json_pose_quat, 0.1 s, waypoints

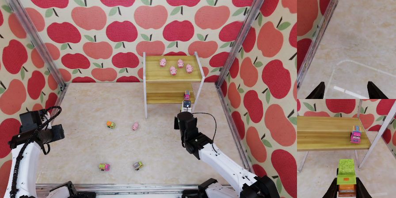R 347 -228 195, 90 -11 -43, -10 -99 6, 29. L 260 406 177, 53 17 -83, 33 -95 1, 69. Camera -110 -40 890, 63 -1 -78, -2 -100 0
{"right": {"position": [0.347, -0.228, 0.195], "rotation": [0.050, 0.845, -0.026, 0.531], "gripper": 0.029}, "left": {"position": [0.260, 0.406, 0.177], "rotation": [0.042, -0.944, -0.160, -0.286], "gripper": 0.069}}

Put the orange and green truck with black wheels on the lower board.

{"right": {"position": [0.372, -0.225, 0.223], "rotation": [0.007, 0.823, -0.005, 0.568], "gripper": 0.024}, "left": {"position": [0.259, 0.405, 0.177], "rotation": [0.046, -0.943, -0.161, -0.289]}}
